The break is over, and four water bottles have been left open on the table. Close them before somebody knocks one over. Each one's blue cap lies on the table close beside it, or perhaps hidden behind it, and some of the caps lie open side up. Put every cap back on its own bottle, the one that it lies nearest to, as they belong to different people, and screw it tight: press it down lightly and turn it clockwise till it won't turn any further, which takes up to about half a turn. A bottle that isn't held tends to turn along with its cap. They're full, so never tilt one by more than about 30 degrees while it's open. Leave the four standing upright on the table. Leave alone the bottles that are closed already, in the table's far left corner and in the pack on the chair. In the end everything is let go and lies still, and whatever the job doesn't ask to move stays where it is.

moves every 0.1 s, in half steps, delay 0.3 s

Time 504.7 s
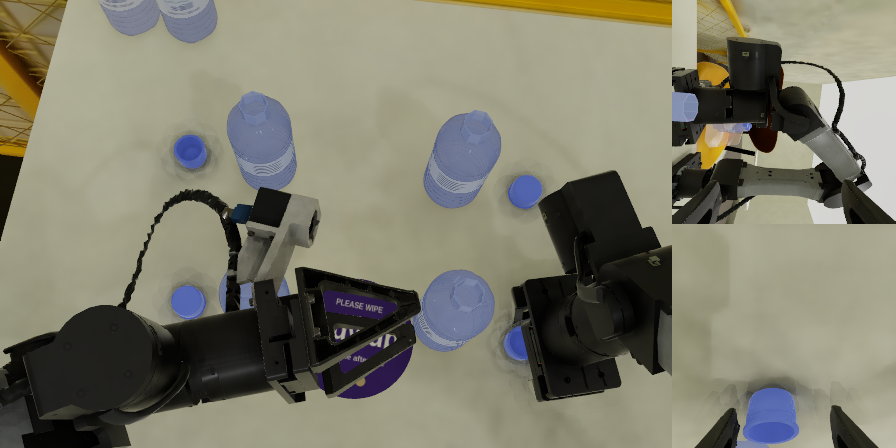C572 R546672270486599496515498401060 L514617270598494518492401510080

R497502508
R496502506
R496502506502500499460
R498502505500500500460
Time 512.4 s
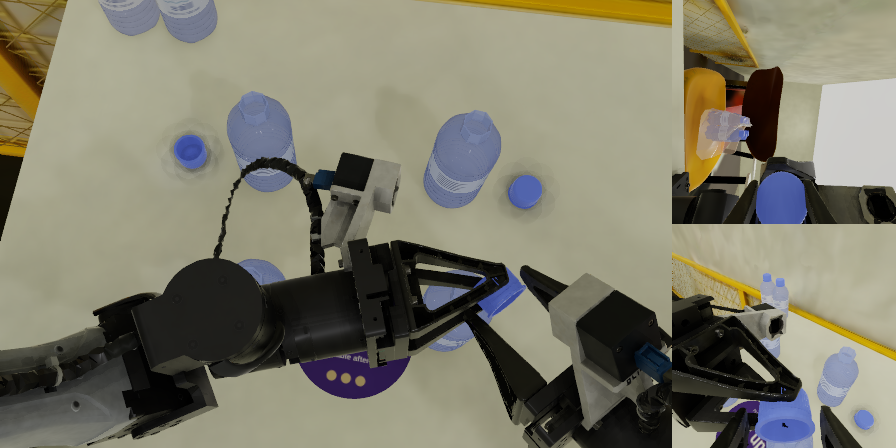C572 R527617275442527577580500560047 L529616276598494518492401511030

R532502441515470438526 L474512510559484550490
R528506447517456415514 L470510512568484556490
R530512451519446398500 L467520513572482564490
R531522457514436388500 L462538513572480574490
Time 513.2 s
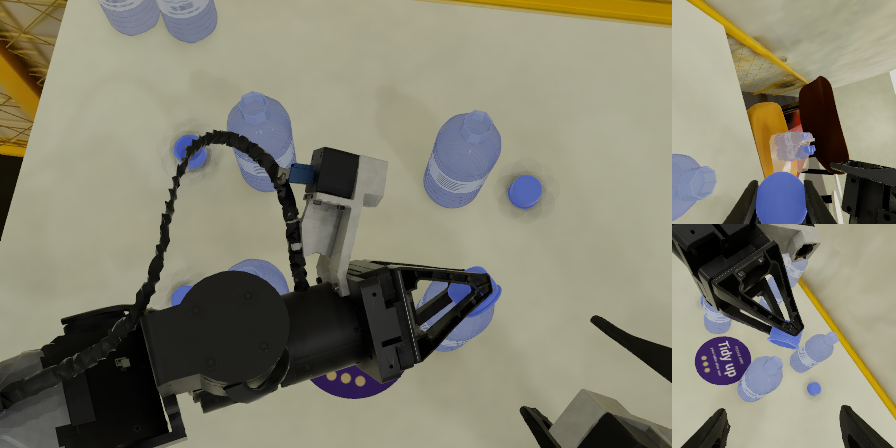C572 R537615262445550567550455574072 L525620277592521533532411467030

R546522456478402397500 L446536521569480585490
R552520460473404404500 L448534520565480582490
R556516465471406410500 L448538522562480579490
R549512468471416423500 L458542518552484573490
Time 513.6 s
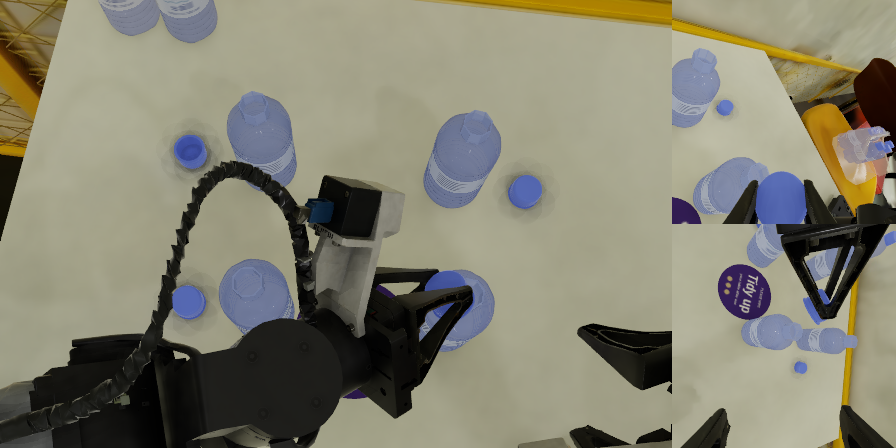C572 R540617260458579545489446584072 L521624277579537549561442446030

R542506472471426434500 L462540513544486566490
R533504471477450456500 L468524513530490545490
R529500473485470472500 L473514513521492530490
R527496472491484485500 L475508512514494520490
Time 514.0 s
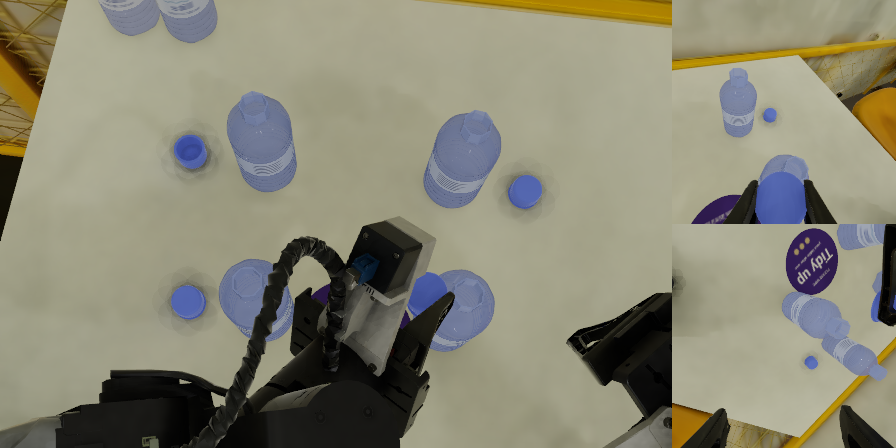C572 R544619260482596521438472573073 L517628278563544564577479439030

R519496475493490490500 L480506509509496515490
R514494478492494493500 L483508506507496514490
R512494479493496494500 L485508505506498513490
R511496481494496496500 L486506504504498509490
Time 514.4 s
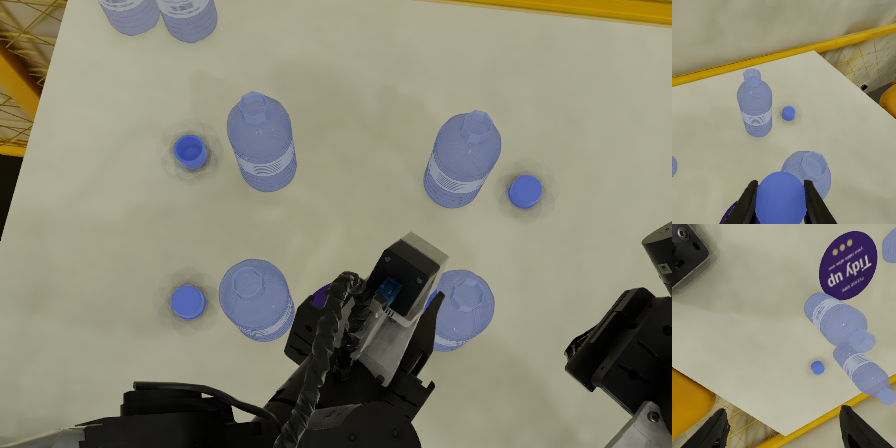C572 R546620260492599514425484564073 L516629279556544570580493440030

R507500486494498496500 L493504503503498505490
R505500491 L494502501
R503500496 L498500501
hold
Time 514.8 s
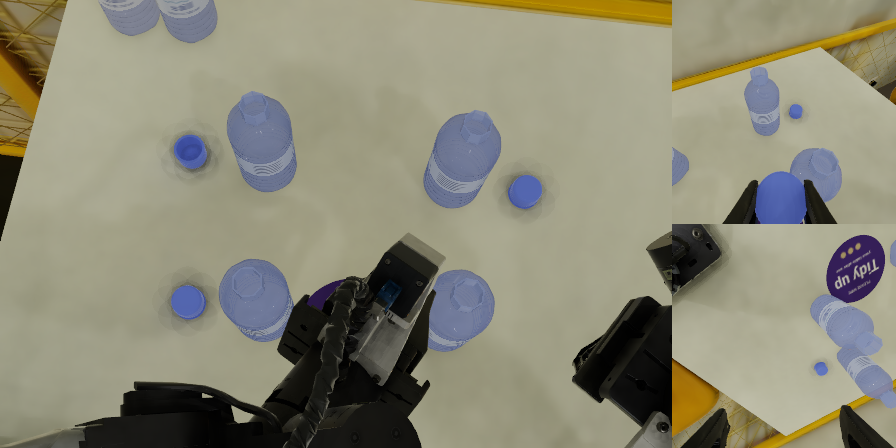C572 R548619258493599512423487563073 L514630279553545571581498441030

hold
hold
L522496501
L543494502
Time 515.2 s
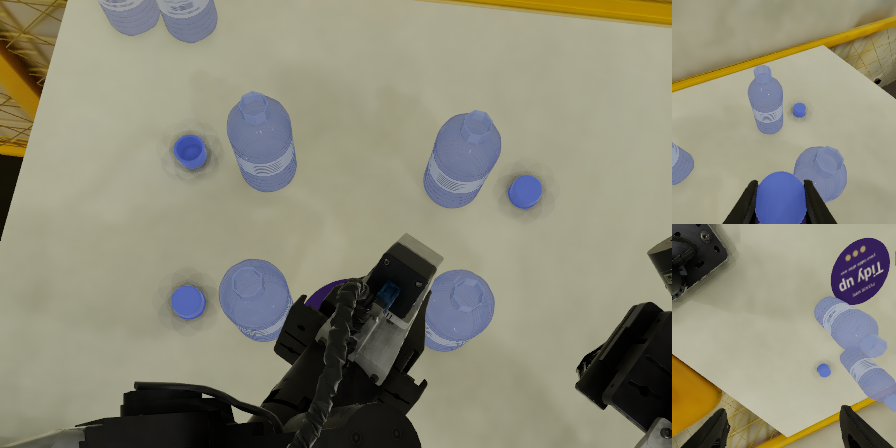C572 R548619257494599511423488563073 L514630280552546572581500441030

L562500504
L566508504
L554516503
L546516503
L527516501
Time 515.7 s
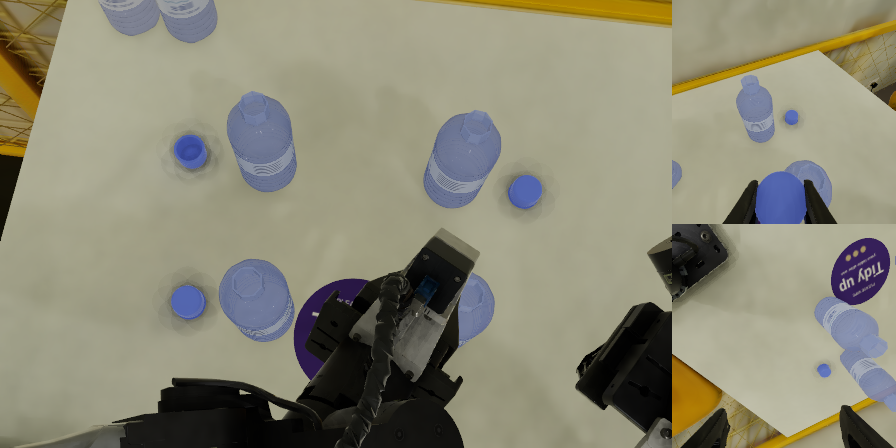C572 R548619257494599511423489563073 L521629280553545572581499441030

L515516499
L506518499500500496490
L506520499
L504530500
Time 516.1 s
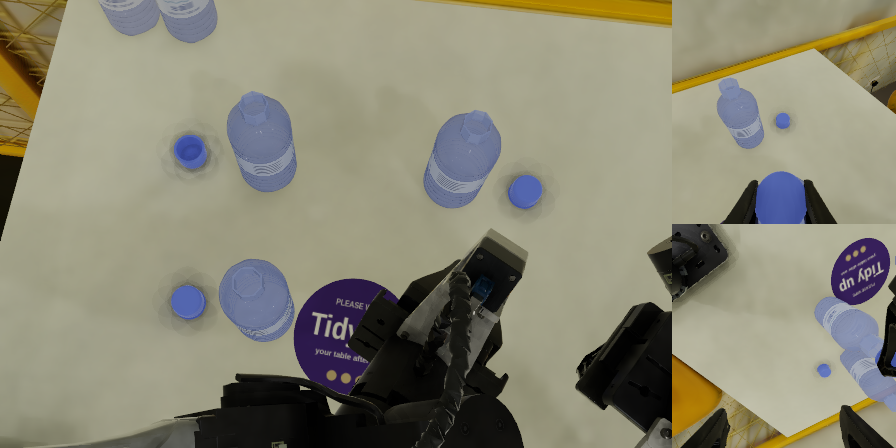C572 R548619257494599511423489563073 L527631281552546572581500441030

L500542500
L497550499
L496550500500500504490
L496536500
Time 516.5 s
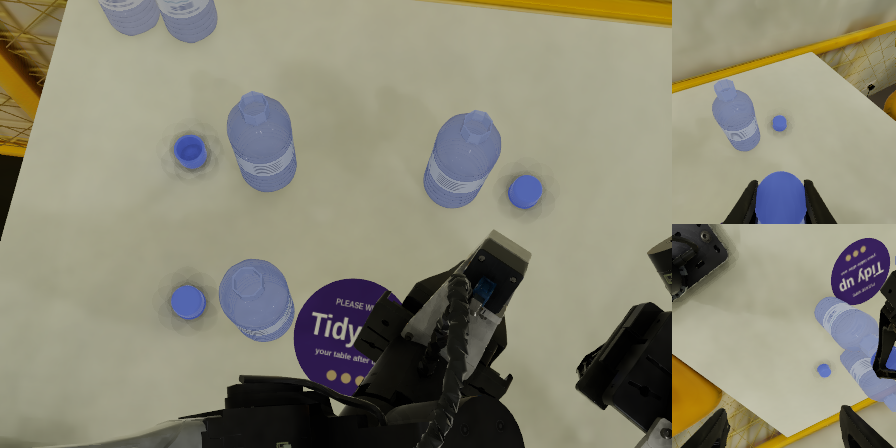C572 R548619257494599511423489563073 L528632281553544572581498441030

L496522502
L496512502
L498512501
L498512501
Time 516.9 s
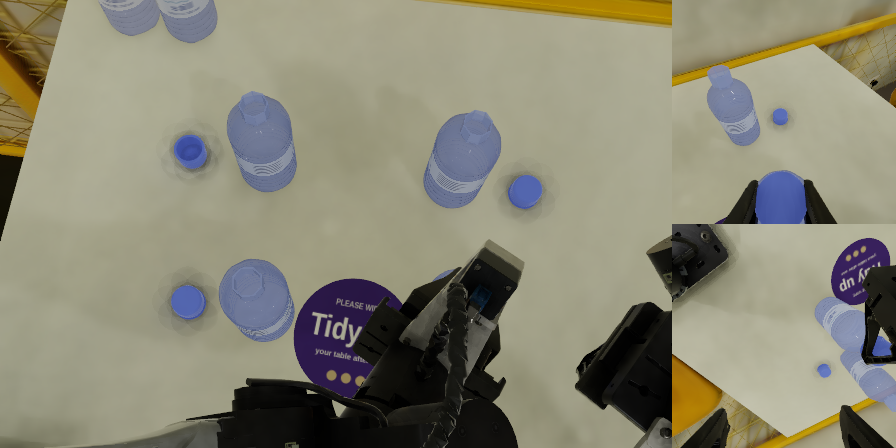C572 R548619257494599511423489563073 L528636280553545572581499441030

L496512502
L496512502
L496512502
L496512502
L498510501
L498508501
L498506501
L498504501
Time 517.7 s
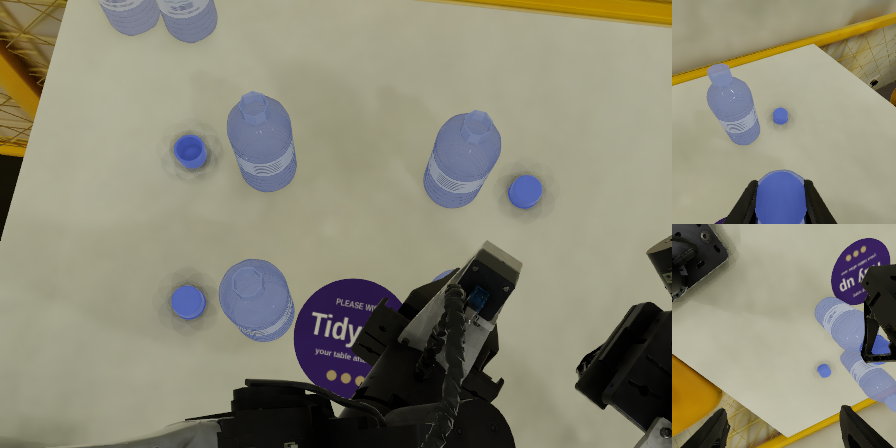C572 R548619257494599511423489563073 L528637280553545572581499441030

hold
hold
L498502501500500500530
L498502501500500500530
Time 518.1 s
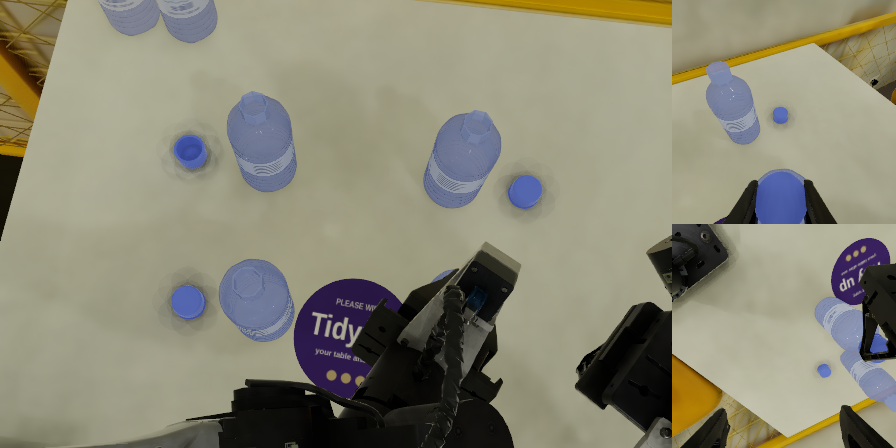C572 R548619257494599511423489563073 L528638280553545572581499441030

L500502500500500500526
hold
hold
hold
hold
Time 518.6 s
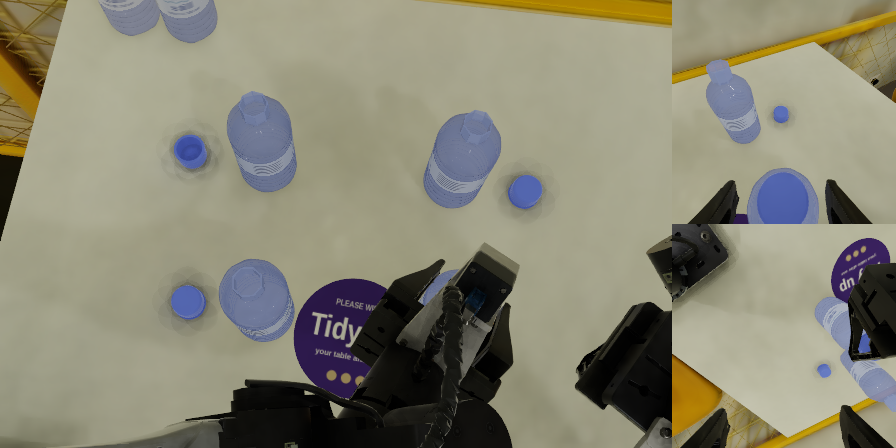C572 R548619257494599511423489563073 L527638280553545572581500441059

L508482503503498492534
L514468507506498484534
L505490496512498479518
L492516484518498478500
L484538475523498478500
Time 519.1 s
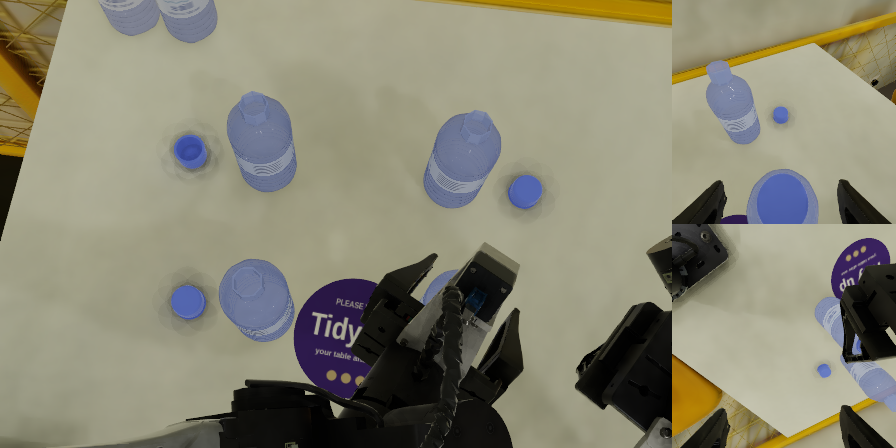C572 R548619257494599511423489563073 L528638281553544572581499441083

L492532473524500476500
R498498501 L500518480526500470500
R497498504503500501500 L503512488526500466500
R487502515500500500500 L506516495525500468500
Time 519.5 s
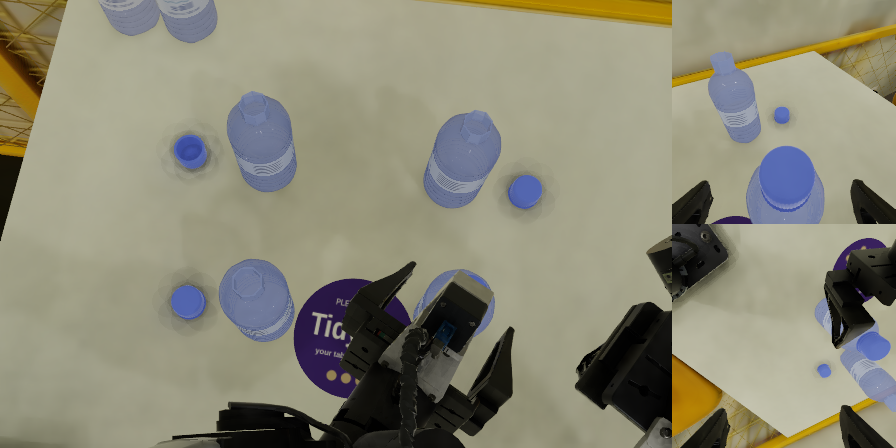C572 R548619257494599511423489563073 L525644278555535576581500441092

R477504526 L509522500524500471500
R464508541497500499500 L516524510523500474500
R456510552497502499500 L518526516519500475500
R448512560497504499500 L520520519517500479500
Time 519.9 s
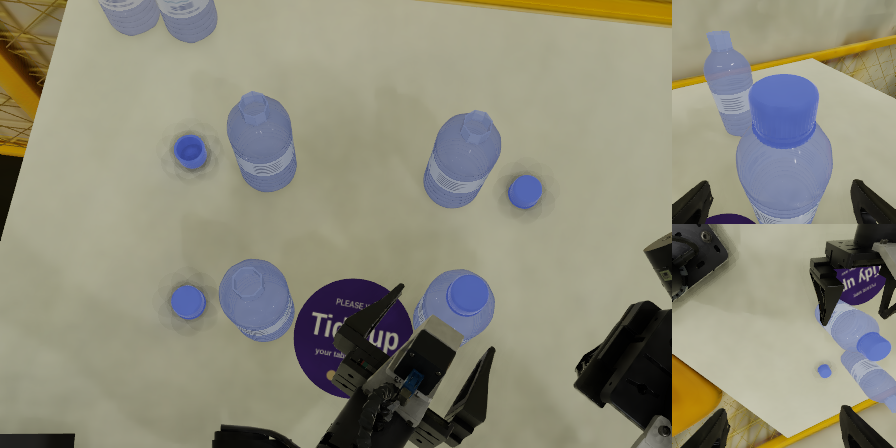C572 R548619257495599510423490562073 L524654276558522579581501441092

R445512561497504499500 L524508524512500479500
R442512560497502499500 L522490518509500481500
R442514560497502499500 L519488511506502484500
R445514557497502499500 L514486502504504489500
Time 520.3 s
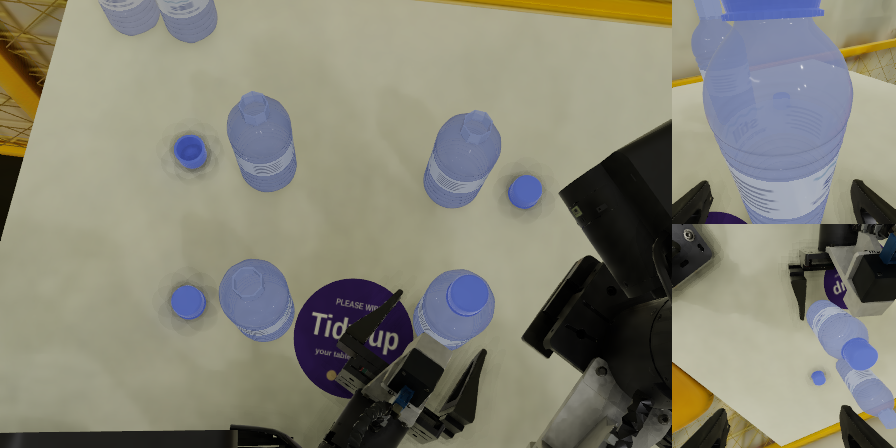C572 R541622265497600504422495562073 L525665278558512580581504441092

R448514553 L513488499503504492500
R454512548500504500500 L511490499502504495500
R458510542500502500500 L511492499500504496500
R471504527 L511496499
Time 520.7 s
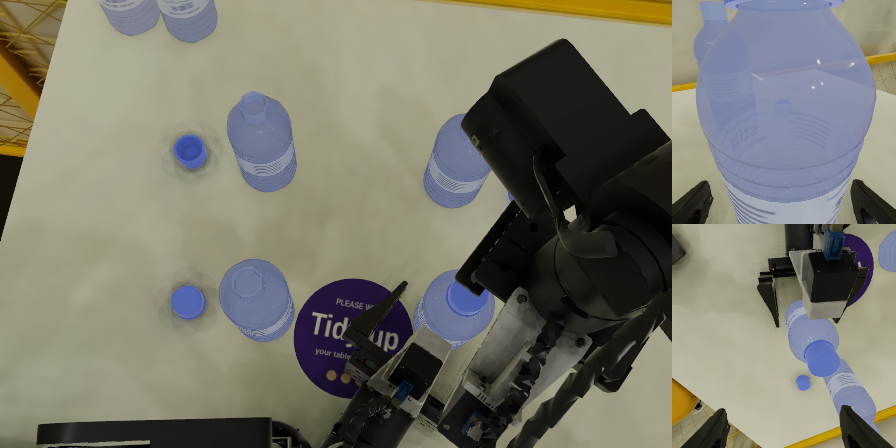C572 R533625274500600500422499562073 L526665280558507581581501442092

R484502514 L511496499
R493500503 L511498499499504498460
R495498503 L506498499499504498460
R495498503 L504500500500502500460
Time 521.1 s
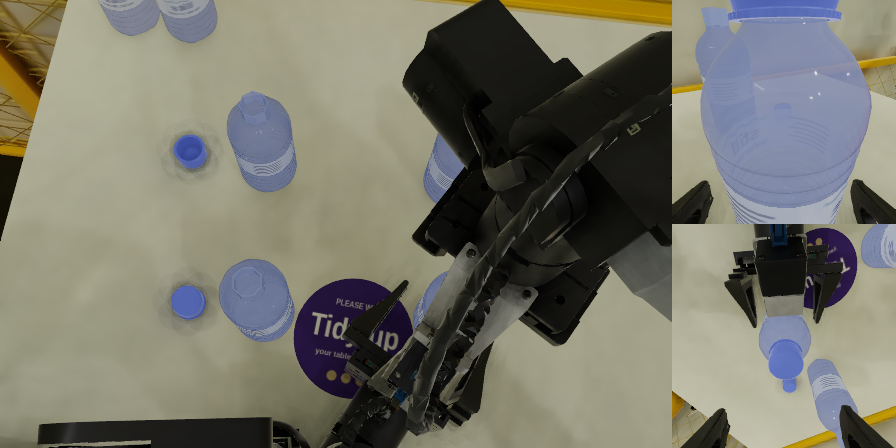C572 R527627280500600499422501562073 L527664280558505581581500442092

R495498503 L502502499500502500460
R495498503 L502502499500502500460
R496500502 L502502499500502500460
hold
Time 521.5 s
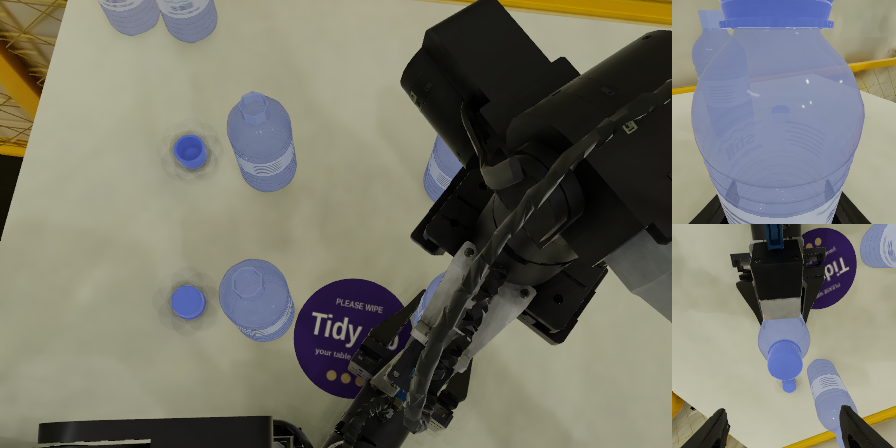C572 R527627280500600499422501563073 L527664280559505581581500441058

hold
hold
hold
hold
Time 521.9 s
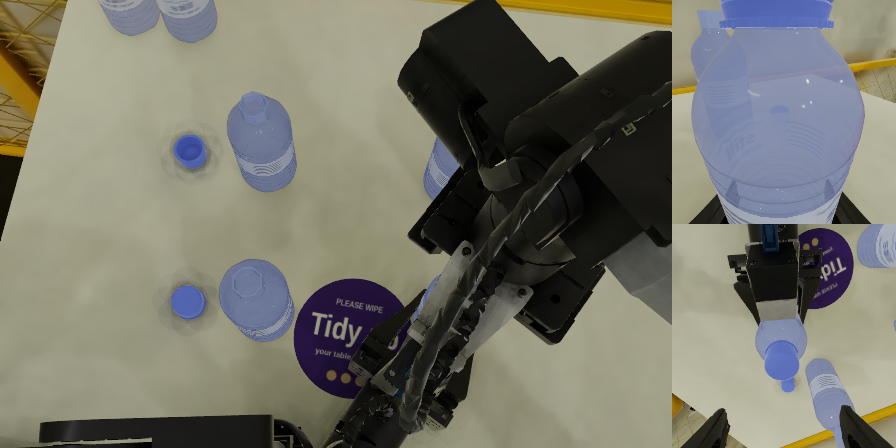C572 R527626280500600500422500563073 L527664280559505581581500441058

R490520507504500503500 L500500500
R482538513510500507500
R486560504506500504500
R495566494501500502500
R502550490500502500500
R507536488500502500500
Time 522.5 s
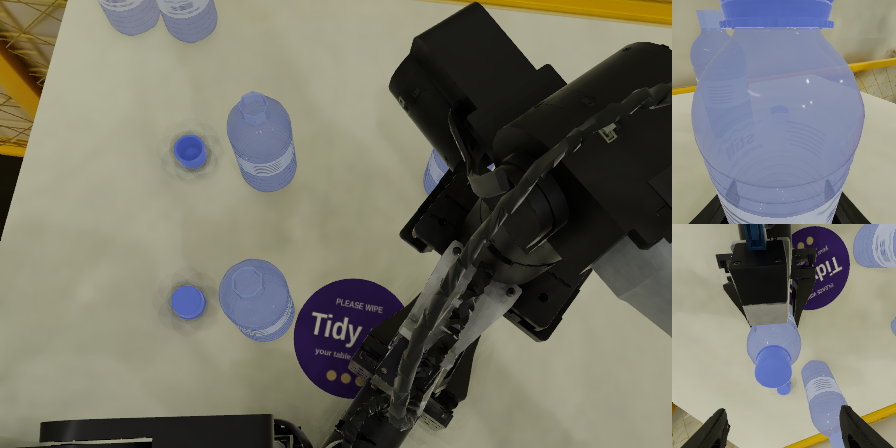C572 R525630281499600501422499563073 L527664280559505580581500441058

R507516490
R506504493
R503496496
R505496496
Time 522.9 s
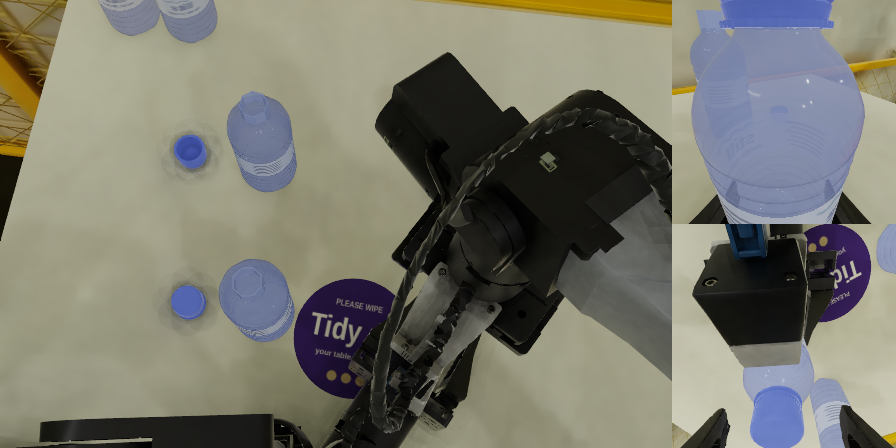C572 R525640279501600498422502563073 L528664280559505580580500441058

R506496493503500501460
R506496493501500502460
R506496493501500502460
R503498496500500500466
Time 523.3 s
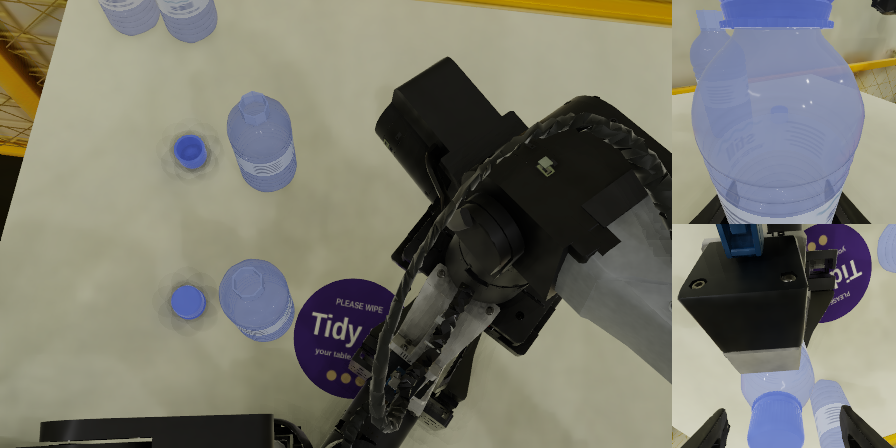C572 R525640280500600499422501563064 L528664280559505580580500441058

R500500500500500500470
R500500500500500500470
R500500500500500500470
R503506496497504499490
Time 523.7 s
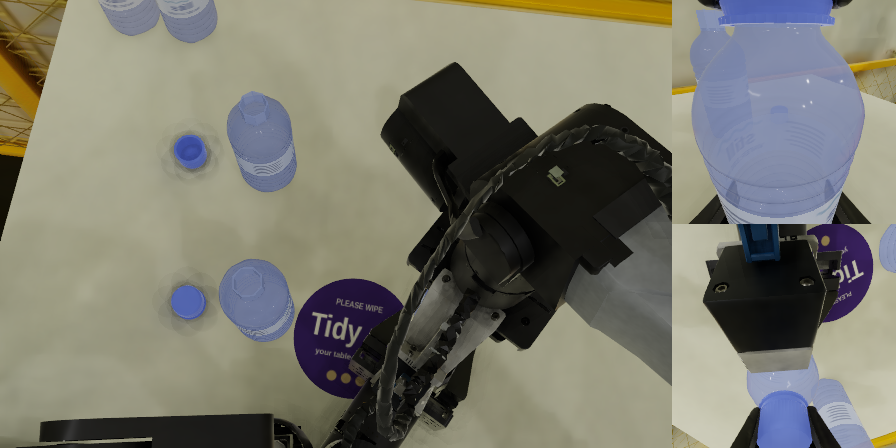C572 R526640279500600500423500563030 L528664280559505580580499441058

R504510494496510497490
R504512494496530497507
R504512494494550496500
R504512494494582496500
R504510494494608496500
R504508494495632498500
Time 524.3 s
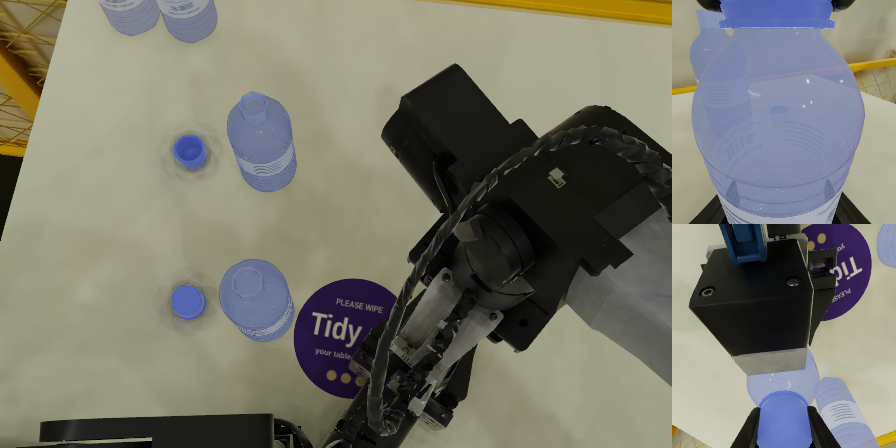C572 R526640279500600500427500569030 L528664280559505580580499441058

R505506496496648497500
R503506496496656497500
R503504496496660500500
R503504496496654500490 L498500501500498500508
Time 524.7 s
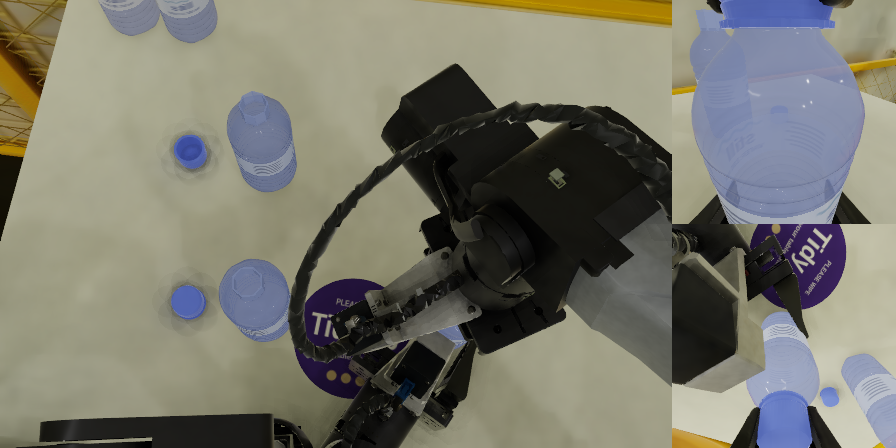C572 R526640279500600500469500595030 L528664280559505580580499441058

R499502498496648502490
R496502500499628503490 L495500504
R493500503501606502490 L492500506500492500500
R495498504501572502490 L494498505500494500500
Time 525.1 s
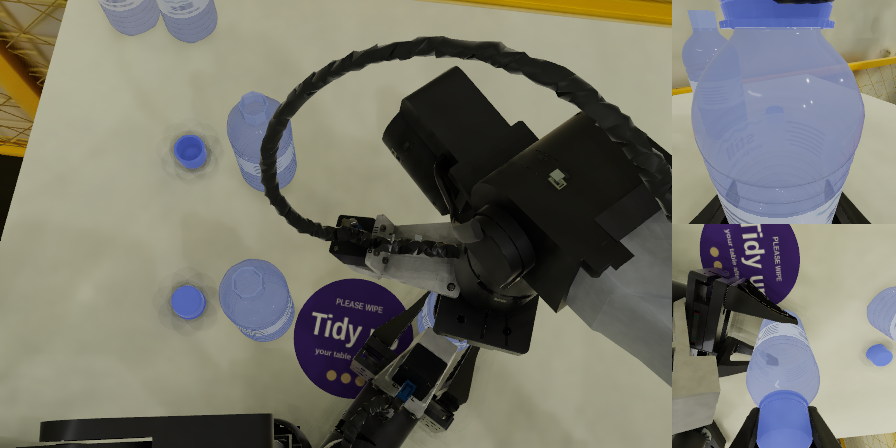C572 R528640278501600499534500594031 L528664279562505579579500438058

R497496508502552504490 L494496505502494499500
R498494505501536502514 L494496505502494499490
R502490504500528500509 L495496504
R503476501500520500506 L497496504
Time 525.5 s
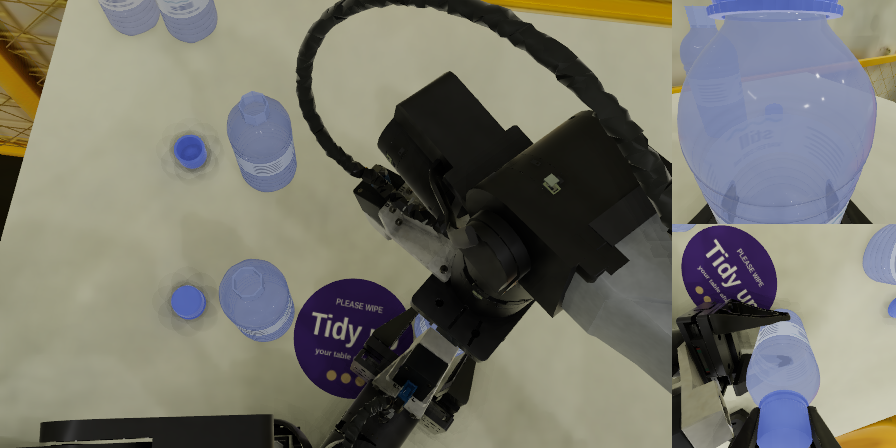C572 R527640277501600499568500573030 L528664279562506579579500438059

R504462500498510501500 L504496500
R500442509504506503520 L507496497
R494430516506504504520 L509496496
R497448512504504503512 L509496496
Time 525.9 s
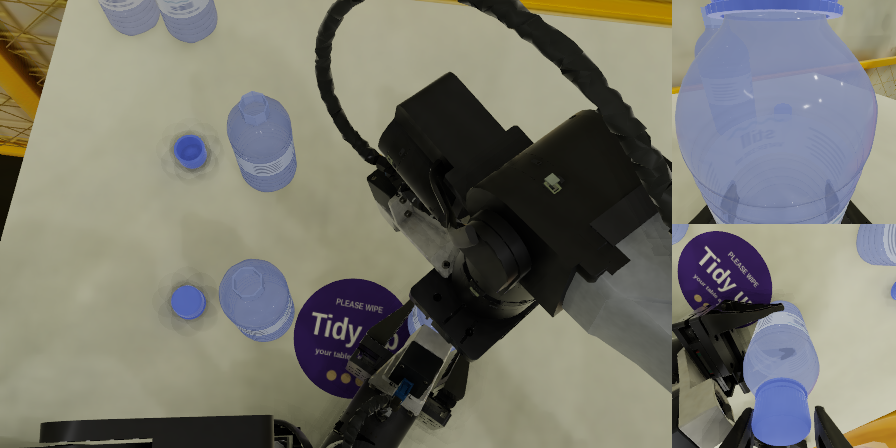C572 R528639276501600498576501565040 L527664280558505581582500442058

R501472506 L509496496
R506496499 L507496497
R505500502 L507496497
R503500505 L507496497
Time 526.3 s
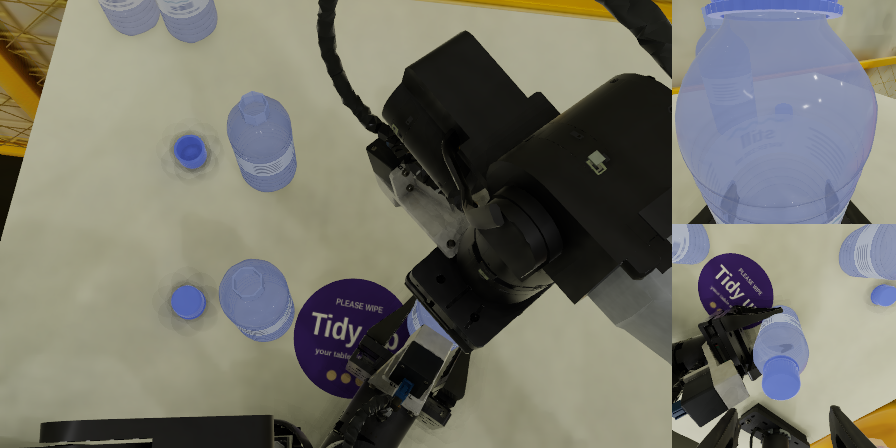C572 R526630278498600501577500564059 L527664281558505582582501442058

R501500506 L505496497
R499500507 L504496498
R496500506 L502496499
R498502505
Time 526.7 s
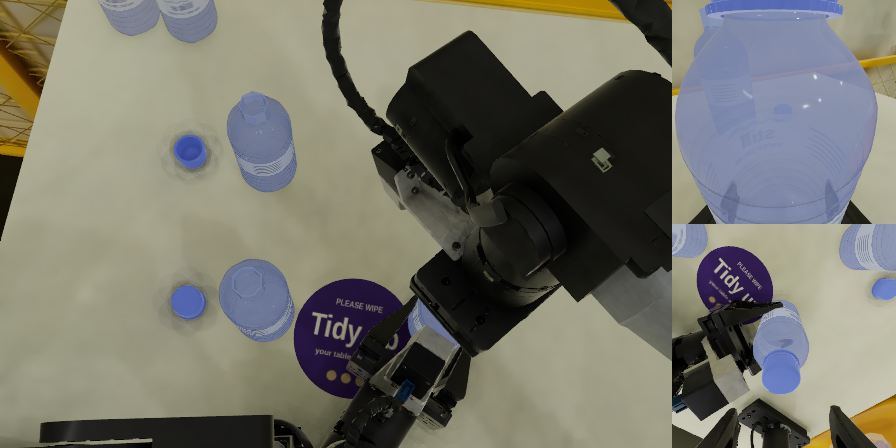C572 R527630277499600500577501564059 L527664280558505581581501442058

hold
hold
hold
hold
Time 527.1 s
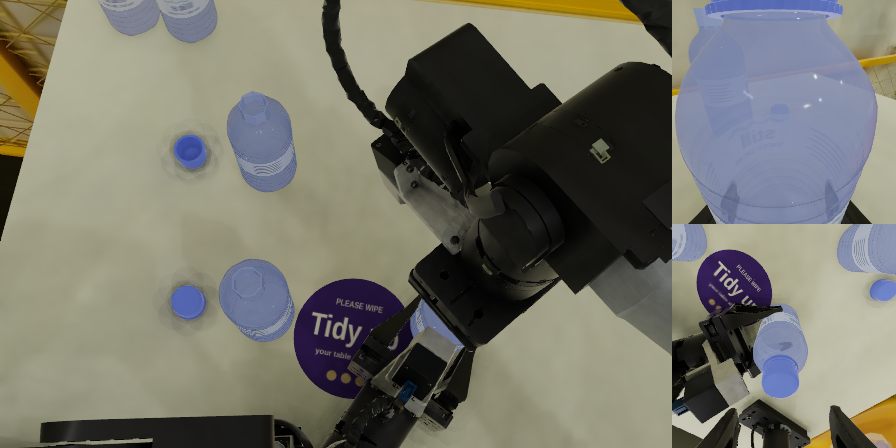C572 R527630278499600500577501563059 L527664280559505580580501441058

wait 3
R503494512500522504500 L500488500
R507490523497546508500 L498478501498500501490
R514488540499566512500 L507472501
R518488549499576512500 L514466502
R525500548498582510500 L533464504
R526508550498586510500 L551460505
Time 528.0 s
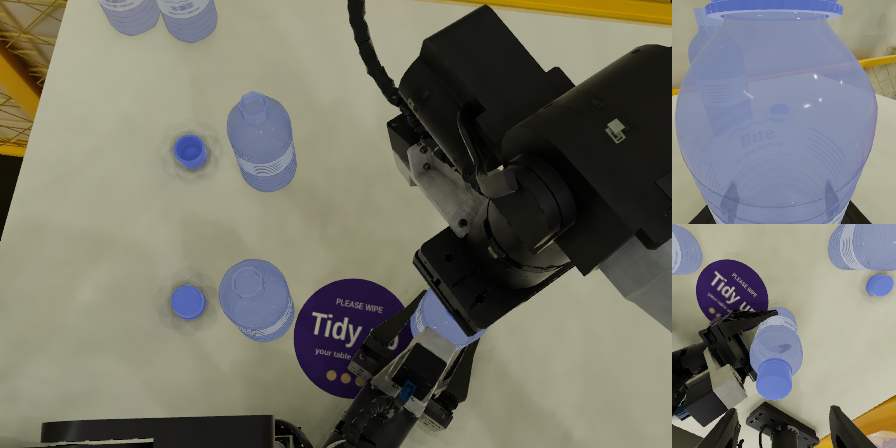C572 R528629281497600500585503553059 L528664280559506580580501440058

R529522548497590508500 L573462505
R530528550499590507500 L582466506
R533536551500590504500 L587480508
R535544547497592504500 L586502508
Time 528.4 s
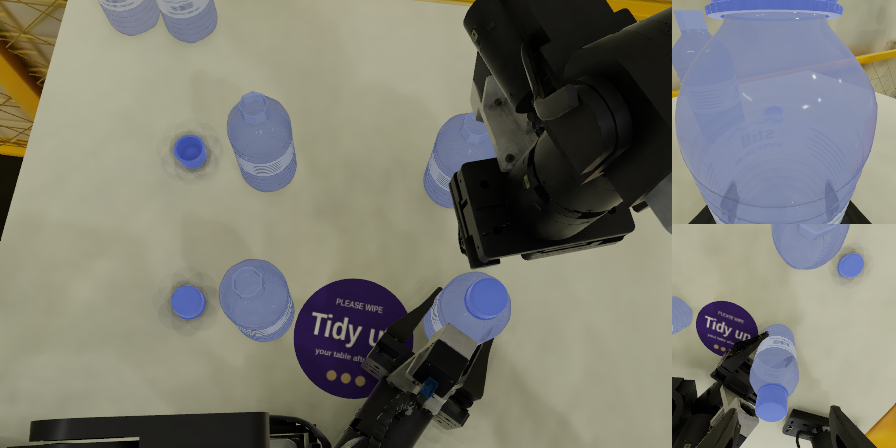C572 R533629288493600500599507514059 L532663280560507580580503440058

R536550545495592504500 L574522507500498504490
R536554545495592503500 L565524507
R536554543496590502500 L551520505499500503490
R536554543496590502500 L542510505
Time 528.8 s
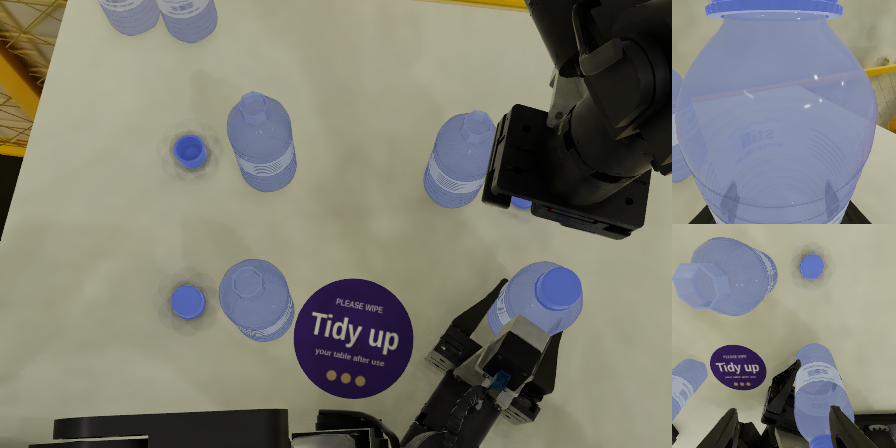C572 R539633295491600503595509469059 L547659281560504580580499440058

R535554541496590500500 L527502505
R535556541496590500500 L515498504
R528558540495586498500 L507498501
R524560537493582494500 L505498502
